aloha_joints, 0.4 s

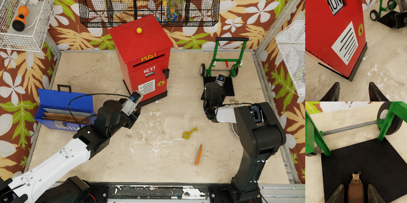R joints 11 116 52 29 27 19, 483 -286 22, 79 -31 -53, -37 -93 1, 35. L joints -35 70 41 -1 -5 12, 321 94 180, 75 -43 -50, -59 -77 -22, 45. Camera -5 10 855, 45 2 -89, 1 -100 -2
[-0.611, 1.220, 0.716, -0.014, -0.085, 0.216, 0.49, 0.195, 2.030, 0.903, 0.500, 0.477, 0.330, 0.38]

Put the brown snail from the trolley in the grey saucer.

[-0.611, 1.220, 0.716, -0.014, -0.085, 0.216, 0.49, 0.196, 2.030, 0.903, 0.500, 0.478, 0.331, 0.26]
